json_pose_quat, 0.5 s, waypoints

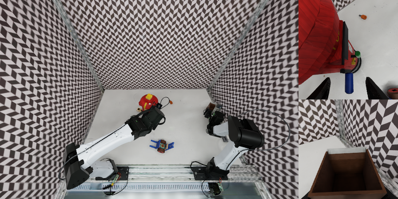R 423 -461 72, 85 -45 -27, -47 -88 0, 76. L 284 54 217, 70 -17 -69, -46 -85 -26, 57. Camera -44 66 797, 63 1 -78, 0 -100 -1
{"right": {"position": [0.423, -0.461, 0.072], "rotation": [0.147, 0.774, -0.191, 0.585], "gripper": 0.076}, "left": {"position": [0.284, 0.054, 0.217], "rotation": [0.027, -0.878, 0.272, -0.392], "gripper": 0.057}}

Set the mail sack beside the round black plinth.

{"right": {"position": [0.429, -0.425, 0.119], "rotation": [0.111, 0.786, -0.139, 0.592], "gripper": 0.034}, "left": {"position": [0.284, 0.054, 0.216], "rotation": [0.027, -0.878, 0.273, -0.392]}}
